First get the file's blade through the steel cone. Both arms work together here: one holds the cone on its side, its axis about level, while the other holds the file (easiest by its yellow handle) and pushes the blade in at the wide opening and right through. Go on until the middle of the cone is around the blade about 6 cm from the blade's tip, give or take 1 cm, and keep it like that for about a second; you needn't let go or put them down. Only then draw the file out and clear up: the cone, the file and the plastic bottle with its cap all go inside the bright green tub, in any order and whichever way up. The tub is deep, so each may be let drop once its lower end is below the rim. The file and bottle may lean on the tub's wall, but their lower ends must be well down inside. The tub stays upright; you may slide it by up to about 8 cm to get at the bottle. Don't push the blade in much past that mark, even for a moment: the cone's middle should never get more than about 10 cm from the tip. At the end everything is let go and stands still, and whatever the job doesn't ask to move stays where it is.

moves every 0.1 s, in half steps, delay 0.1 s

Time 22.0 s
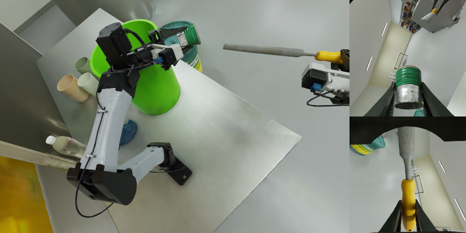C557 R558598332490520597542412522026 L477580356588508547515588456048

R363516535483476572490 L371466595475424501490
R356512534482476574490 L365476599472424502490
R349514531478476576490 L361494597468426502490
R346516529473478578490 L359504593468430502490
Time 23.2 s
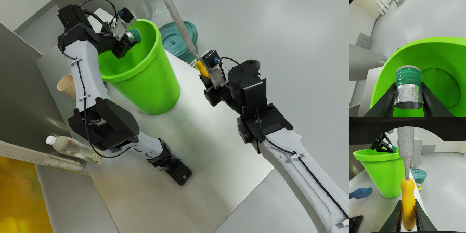C557 R479611347441517579581509558026 L426600393529562573556551435048

R401510503468490556490 L518642500456512476490
R422508500474492545490 L535638488460516472490
R453504500482494531490 L534602485472514475490
R473498500489496522490 L533568487481512480490
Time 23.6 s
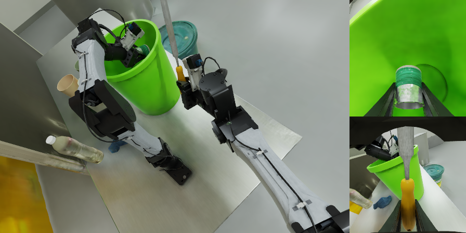C557 R463615347435514574573537557026 L427617393537572559557532425048

R488494501497496512490 L527540491489508486531
R496494500500496504490 L524532492493508488531
R496496498 L521532493492506489525
R496498498 L519532494492506489500
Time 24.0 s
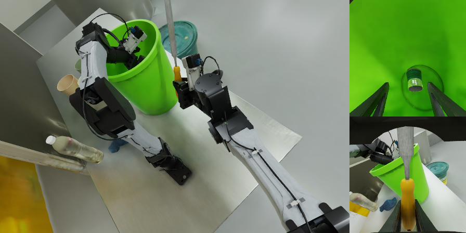C557 R462614347434512574571543556026 L428618392540571557557529423077

L517532493491506491500
R496502498 L517532493491506491500
R496502498 L516532494491506491500
R496504498 L514532494491504491500
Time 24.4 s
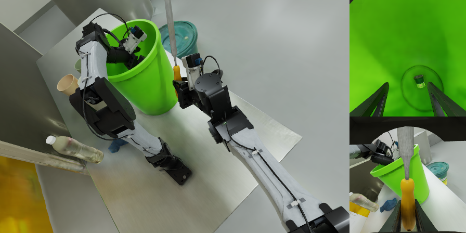C557 R462613347434512574571543556026 L428618392541571557557529423077

R496504498 L514534494490504493500
R496504498 L514534494490504493500
R496504498 L514534494490504493500
R496504498 L514534494490504493500
R496504498 L514534494490504493500
L513530495492504494500
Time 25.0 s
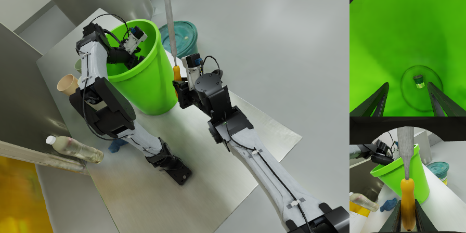C557 R462614347434512574570543556026 L428620392542572556557528423077

L508522497494502495500
L505510498
L504504500
L504504500
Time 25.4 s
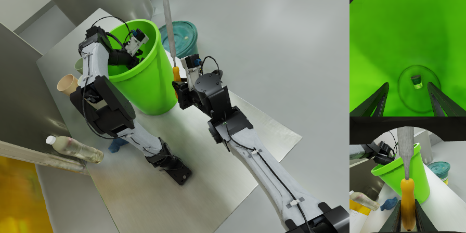C557 R461614346433512573570542557026 L429622392543572554557525422077

L504504500
L504504500
L504504500
L504504500
L503504499
L503504499
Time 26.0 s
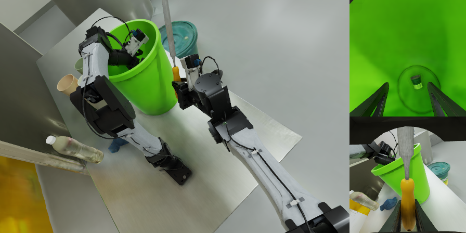C557 R461614346433512573570542558026 L429622391543572554557524422077

hold
hold
hold
hold
L501492503501500498490
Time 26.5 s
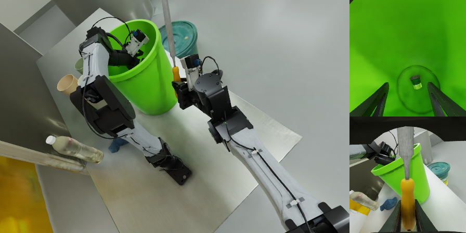C557 R461614346433512573570542558026 L429622391544572554557524422077

L501484507502496496490
L497452510502486487495
L496420513503476481500
L495372502508464470500
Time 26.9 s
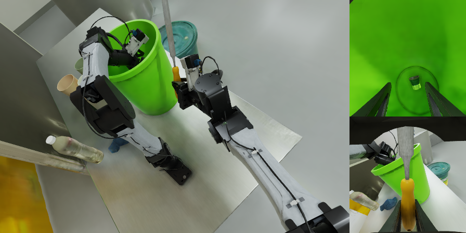C557 R461614346433512573570542558026 L430619392545571554561520423068

L497342488510458462500
L508330453510458456500
L513316428516460454500
L533328400516468454500
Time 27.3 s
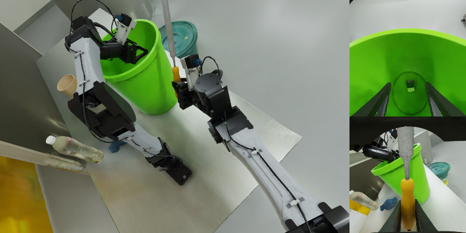C557 R461614346433512573570542558026 L430600388546562564577508437068

L549346390516476454500
L570376380513488455500
L583402376508496457500
L597442378499506457500
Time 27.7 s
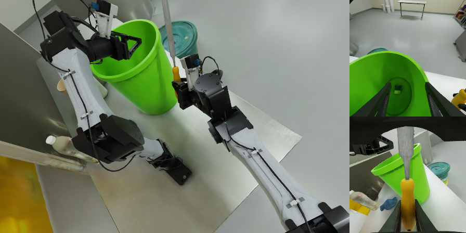C557 R461614346433512573570542558026 L440579369553546572582496443068

L605466386493514459500
L602492414490518466500
L596506440489520472500
L582516482489510481500
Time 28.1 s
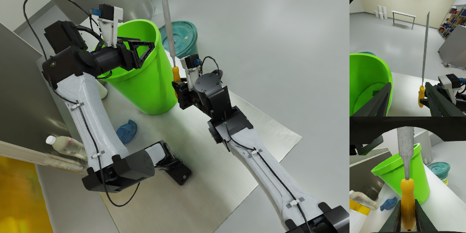C557 R461614346433512573570542558026 L457576354567536564573483433068

L572524513486502487500
L552528530485490490500
L535530537485482495500
L515520529488480497500
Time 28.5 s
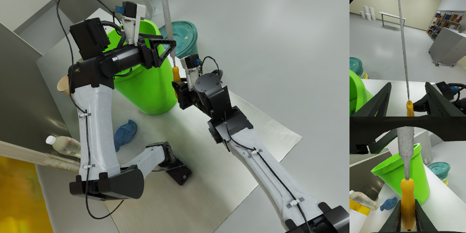C557 R461614346433512573570542558026 L470579357575534557565478428068

L503510521492480498500
L493502514496484500460
L491498509497486501460
L489496508499488502460
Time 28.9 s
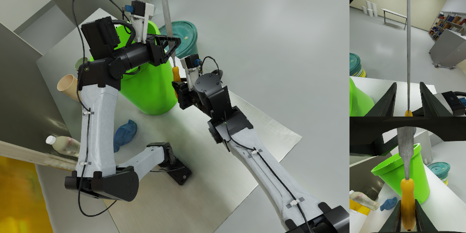C557 R461614346433512573570542558026 L471581359573535559568474431029

L490496506501490503471
L491494505502492501485
L491494505502492501500
L491494505502492501500
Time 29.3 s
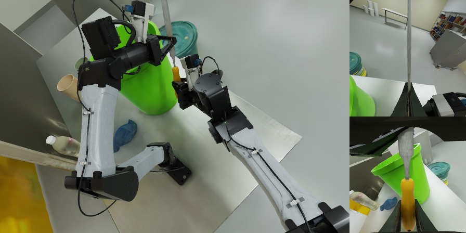C557 R461614346433512573570542558026 L471581359572536560569474432004

L491494505502492501500
L491494505502492501497
L491494505502492501497
L491494505502492501497
L492494503502494501497
L493494501
L496494500
L496494500
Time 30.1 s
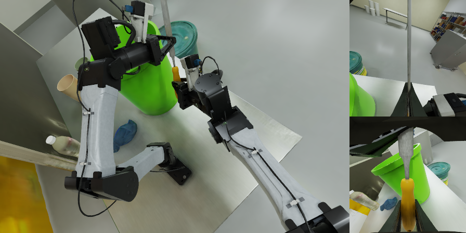C557 R461614346433512573570542558026 L471581359571536561570474434004

L496494500
L498494499
L498494499
L498494499
L496494500
L496494500
L496494498
L498494499
L498494499
L498494499
L496494498
L496494500
L496494498
L498494499
L498494499
L498494499
L498494499
L498494499
R500500500500500500536 L496494498
R500500500500500500536 L496494498
R500502500500500500528 L498492499
L502492496
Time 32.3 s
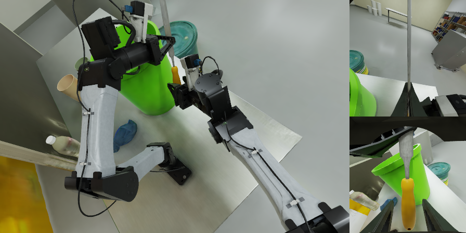C557 R461613346433511573570542558061 L470582360569537562572474435004

L503492495
L503492495
L503492495
R504502495500500500509 L503492495
R508502493500500500509 L503492495
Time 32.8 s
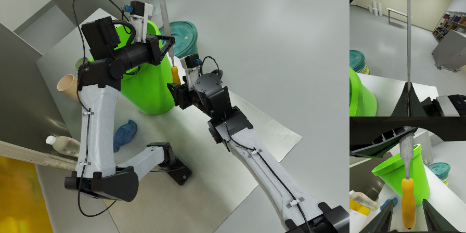C557 R461613346433511573570542558065 L470582360569537562572474436004

R523500476498500499505 L503488495
R536482458 L503484495507504499497
R551458445 L503458495517504497497
R563430444507502504500 L505432494527506495497
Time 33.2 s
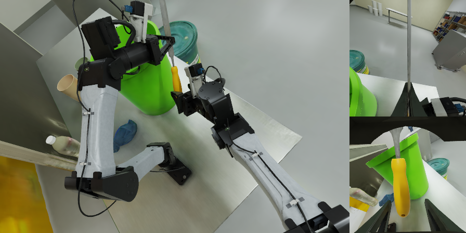C557 R464622342433516572571543556069 L470581361569536563572475435004

R560428458508502502500 L504388487545508495497
R551442474506504501500 L504348478560508496497
R545462486504504497500 L498322468574510498497
R546474493502506496500 L490318462577508502497
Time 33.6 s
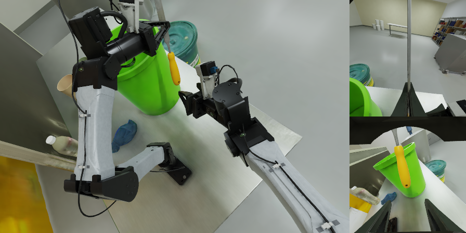C557 R472615338435514574572543555069 L470563360570516569571492430004

R557472497501508494500 L475342470578504514497
R569466500499510493500 L464366482577502524497
R580460501502512492500 L448428519561500534497
R584454501504514491500 L439476548545498540497
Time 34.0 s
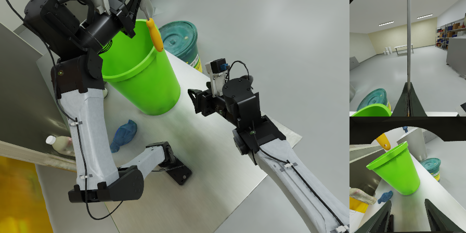C557 R482617339439520577576543549069 L463540357568491573572526436004

R579456498504512491500 L433540574517502533497
R572460498502512492500 L431572582502506528497
R562466497504510493500 L437600574487514514497
R557466497504510493500 L444618564478518505497
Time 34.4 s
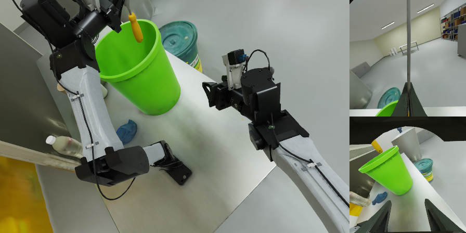C557 R493615341445524580580541543069 L450550373566499575571533438004

R554464495504510493500 L454632553466522492497
R554462495505510494500 L457636546461524483497
R549458495507510495500 L470622530463524480497
R545460495504510495500 L480604519469524478497
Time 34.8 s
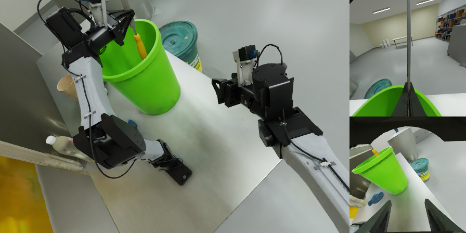C557 R500615342448526582583540540069 L441573384572511569568511428004

R535464493504508495500 L491564505481520484497
R526462493506506496500 L497536496492516489497
R520460492508504497500 L501512489501512494540
R518460491508504497500 L502504487503510495540
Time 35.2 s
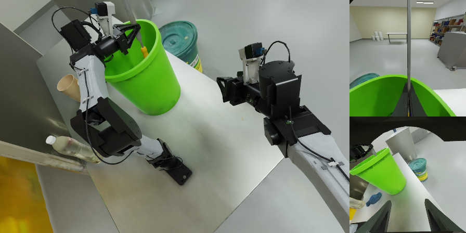C557 R503615342450527582584540538069 L440581386576512564564498423019

R517460493508504497500 L500502491502508496540
R515460492508504497500 L499504493502506496520
R515460492508504497500 L498504495501504498510
R515460492508504497500 L498504495
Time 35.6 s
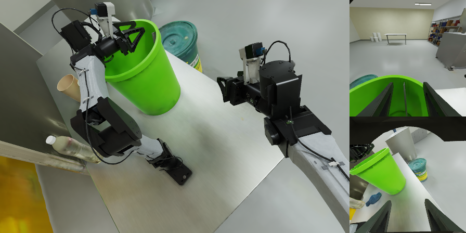C557 R503615342450527582584539538069 L440581386577511563563499423061

R515460492508504497500 L498504495
R515460492508504497500 L498504495
R515466492505504498500 L498504495
R511480496 L498504495
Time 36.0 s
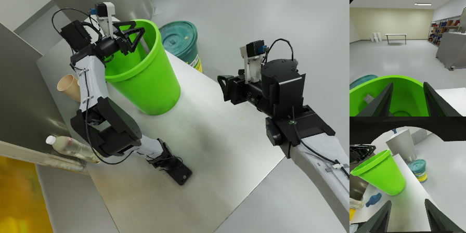C557 R504611341451525583584538538069 L440581386577512563563498422061

R504494500 L498502495
R501504503 L499502497
hold
hold
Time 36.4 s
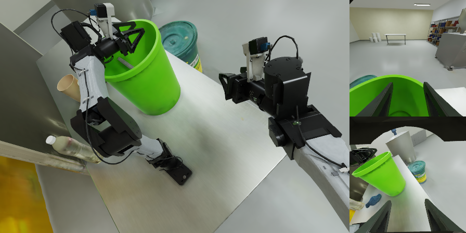C557 R505610341451525584585537538069 L440581385578511562562499422061

hold
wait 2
L497504501
L497504501
hold
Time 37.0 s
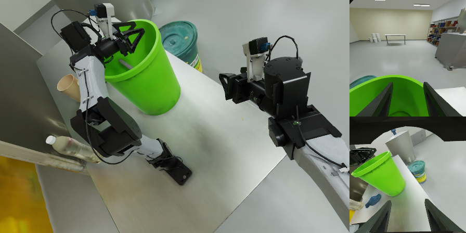C557 R505610341452525584585537538069 L440581385578511562562499422061

hold
hold
L496500500500498500531
L492498498502494501531
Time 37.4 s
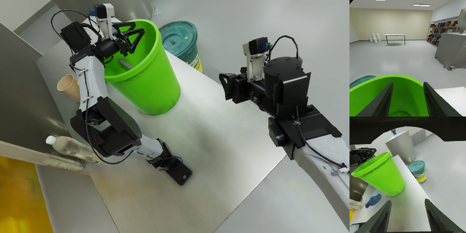C557 R505610341452525584585537538069 L440581385578511562562499422077

L473488491502478505514
R499504502 L456478485504462511500
R500504500 L434460472507440517500
R500504500 L420450463510426520500
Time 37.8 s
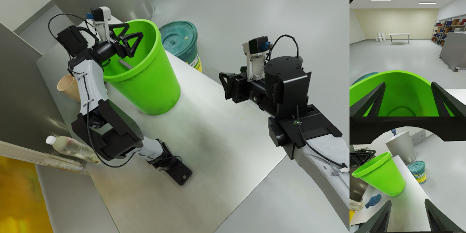C557 R505610341452525584585537538069 L433580383568512573573504431091

R500504500 L407454459511416519500
R499506502 L396462458511410514500
R499504502 L388474456510406507500
R499506502 L382478449512404503500
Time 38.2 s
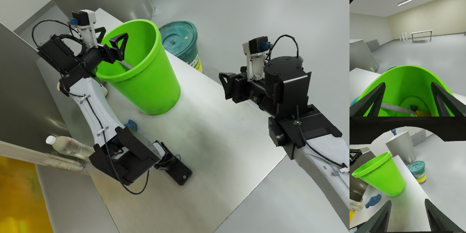C557 R505610341452525584585537538069 L421573375531510594593518467091

R500504500 L380482441513402500500
R500506500 L377484433516402499500
R500504500 L377492424520402496500
R500506500 L374498416523402494500
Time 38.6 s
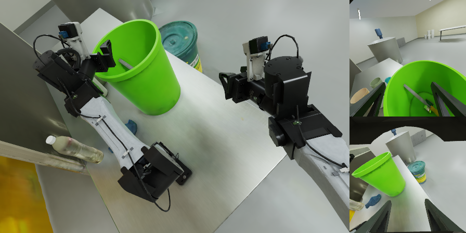C557 R505610341452525584585537538069 L405571366486503599597523513091

R499506502 L376510408525402490500
R500506500 L375516401526404488500
R500506500 L378530394527404486500
R500506500 L384536387529404487500
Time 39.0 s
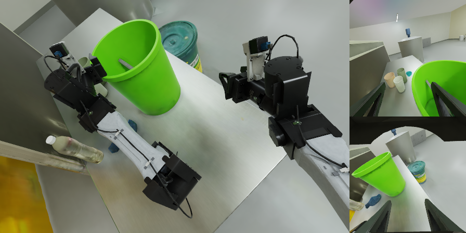C557 R505610341452525584585537538069 L388574354444492583581518556091

R500506500 L389556386528406485500
R500506500 L393568381528406483500
R500506500 L404584382527406482500
R500506500 L413596382525408481500
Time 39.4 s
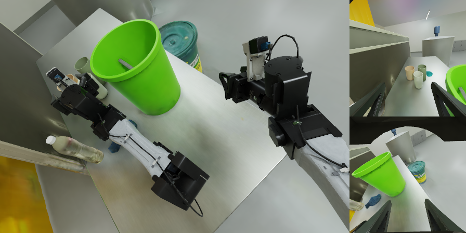C557 R505610341452525584585537538069 L372586340414490551550506586091

R500506500 L427614384521410479500
R500506500 L438628390517414479500
R500506500 L458638395511418478500
R500506500 L475640401508422479500
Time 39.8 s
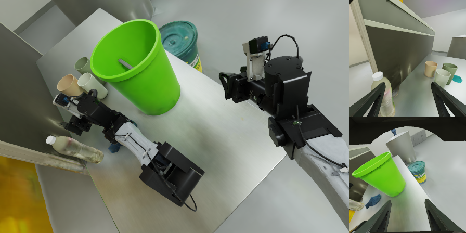C557 R505610341452525584585537538069 L360607328401498513513499599091

R500506500 L494622412506432483500
R500506500 L506602425503440488500
R500506500 L511562445504456495500
R500506500 L513532460505468498500
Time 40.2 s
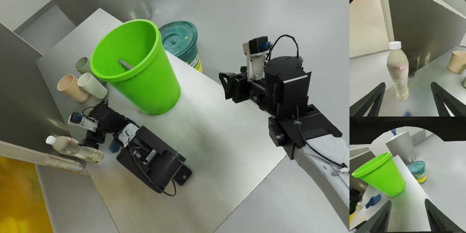C557 R505610341452525584585537538069 L357627318402508485485502599091

R500504500 L511508472506480501500
R500504500 L509498482507486504500
R500504500 L508498488507490504500
R500504500 L507498490507492504500
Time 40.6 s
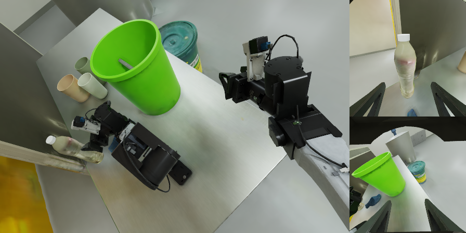C557 R505610341452525584585537538069 L357628315403508479479502598091

R500506500 L508498493505494503500
R500504500 L507498495505494503500
R500504500 L507496495505494504500
R500504500 L507496495505496504500
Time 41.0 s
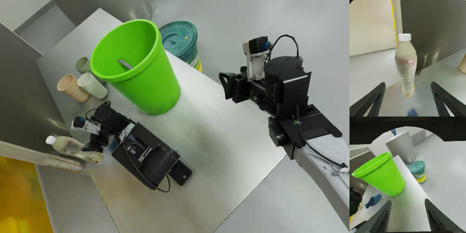C557 R505610341452525584585537538069 L357629315403508478478502598091

R500504500 L506498496505496503500
R500504500 L506496496505496503500
R500504500 L506494496505496503500
R500504500 L506494496505496503500
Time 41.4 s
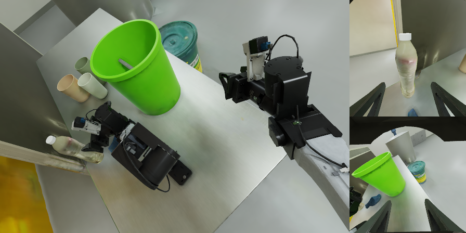C557 R505610341452525584585537538069 L358629315403509478478502598091

R500504500 L506492496506496505500
R500504500 L506490496506496505500
R500504500 L506492496506496505500
R500504500 L506492496506496505500
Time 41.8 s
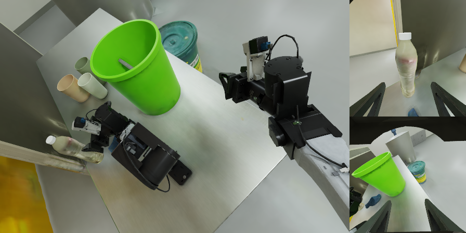C557 R505610341452525584585537538069 L358629315403509478478502598091

R500504500 L506492496506496505500
L506494496505496503500
L506494496505496503500
L506492496505496504500
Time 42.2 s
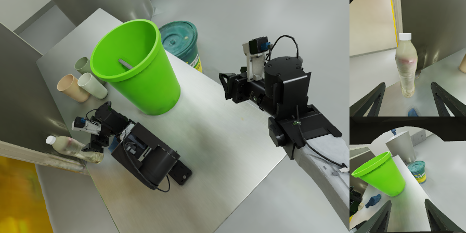C557 R505610341452525584585537538069 L358629315403509478478503598091

L505490498506496505500
L506490496506496505500
L506492496506496505500
L506492496506496505500
L506492496506496505500
L506492496505496504500
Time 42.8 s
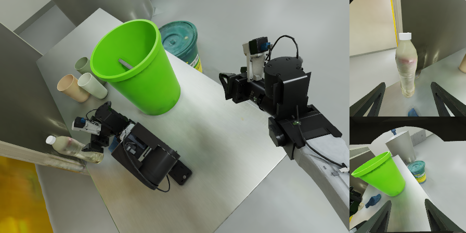C557 R505610341452525584585537538069 L358629315403509478478502598091

L506492496505496503500
L502494496505496503500
L498492495506496505500
L484490492506496505500
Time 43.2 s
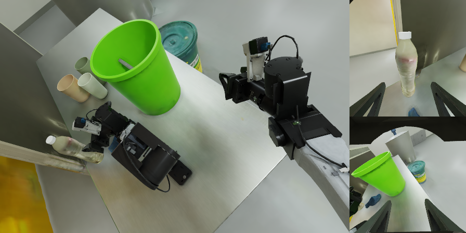C557 R505610341452525584585537538069 L358629315403509478478502598091

L469492491506496505500
L449494486505498504500
L434488490505500504500
L423480494505502507500
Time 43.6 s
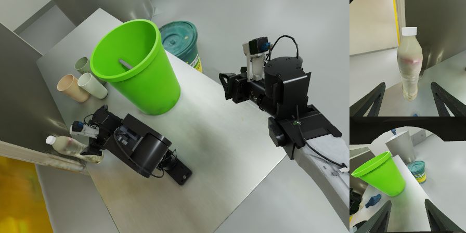C557 R505610341452525584585537538069 L351633311404510474474503597091

L419472498506504510500
L427474500505506509500
L437474502503506508500
L455470505505504509500
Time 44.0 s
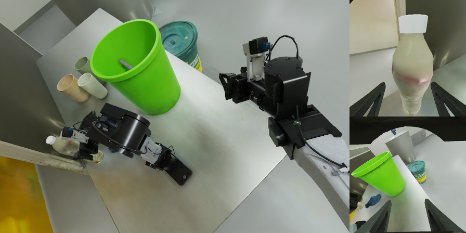C557 R505610341452525584585537538069 L340634309404511475475502597091

L468468507505504509500
L479466506504502511500
L485468504504500511500
L489468504504498511500
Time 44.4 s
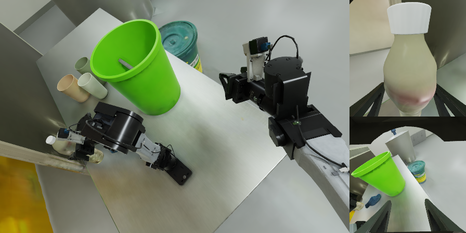C557 R505610341452525584585537538069 L337634309403511477477502597091

L490468502505498509500
L488468501505498509500
L490468502505498509500
L489468499504496511500
L491468500505496509500
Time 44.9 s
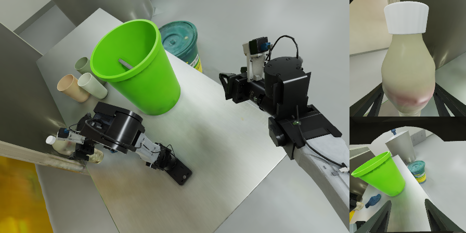C557 R505610341452525584585537538069 L337634309403511478478502597091

L491468500505496509500
L491468500505496509500
L491466500504496511500
L491468500504496511500
L491468500505496509500
L491468500505496509500
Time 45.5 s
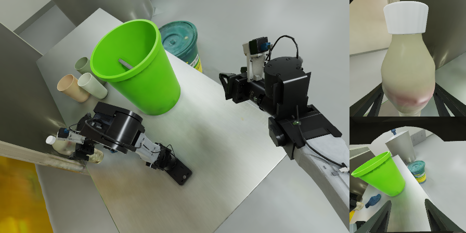C557 R505610341452525584585537538069 L337634310403511478478502597091

L491468500505496509500
L490468502504496511500
L490468502504496511500
L490468502505498509500
L490468502505498509500
L491468500505498509500
